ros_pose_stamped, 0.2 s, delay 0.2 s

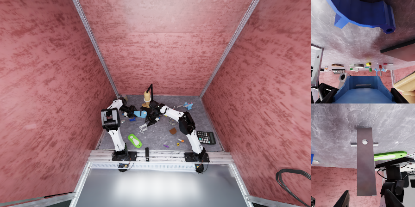R 260 131 105, -37 62 -69, -86 -51 1, 45. L 369 249 107, 4 -71 -71, 100 6 1, 68. Camera -130 52 873, 64 0 -77, 1 -100 1
right_pose: {position: {x: 0.2597, y: 0.1312, z: 0.1049}, orientation: {x: -0.797, y: 0.459, z: 0.342, w: 0.191}}
right_gripper: {position: 0.0447}
left_pose: {position: {x: 0.3693, y: 0.2490, z: 0.1075}, orientation: {x: 0.635, y: 0.670, z: -0.262, w: 0.281}}
left_gripper: {position: 0.0678}

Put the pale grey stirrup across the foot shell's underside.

right_pose: {position: {x: 0.2567, y: 0.1364, z: 0.0932}, orientation: {x: -0.802, y: 0.458, z: 0.334, w: 0.189}}
right_gripper: {position: 0.0443}
left_gripper: {position: 0.0271}
